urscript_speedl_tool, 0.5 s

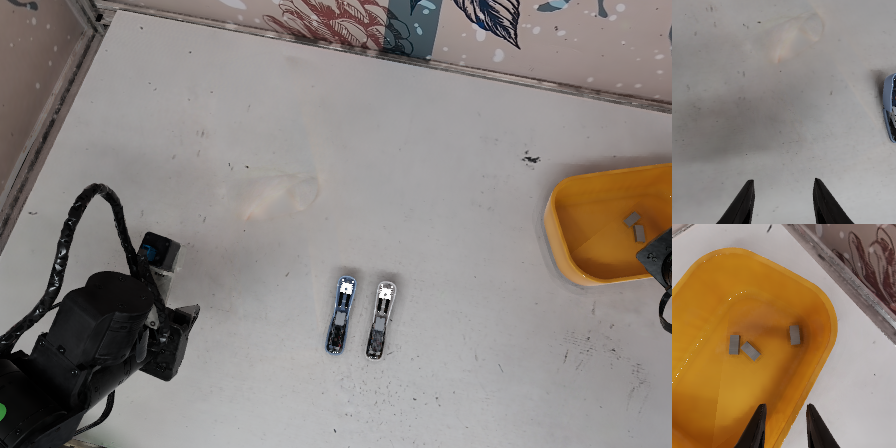R 457 664 200, 43 82 38, 62 3 -78, 30. L -192 627 130, 22 82 54, 93 -1 -37, 43. Camera 760, 0 93 36, 100 0 0

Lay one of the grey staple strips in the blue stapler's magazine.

speedl(in_tool([0.020, -0.014, 0.034, 0.26, -0.27, -0.59]), a=5) # right
rq_move(172) # right
speedl(in_tool([0.000, 0.000, 0.000, 0.00, 0.00, 0.00]), a=5) # left
rq_move(139) # left
